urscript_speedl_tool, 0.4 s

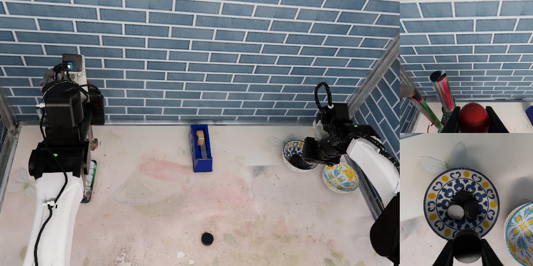R 463 783 589, 5 92 38, 99 -1 -11, 33. L -179 528 528, -9 23 97, 100 0 9, 32. Camera 888, 11 77 63, 99 -14 0

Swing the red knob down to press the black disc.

speedl(in_tool([0.039, -0.035, 0.055, 0.14, 0.07, -0.28]), a=5) # right
rq_move(202) # right
speedl(in_tool([-0.005, 0.002, -0.013, -0.01, 0.00, 0.00]), a=5) # left
rq_move(200) # left
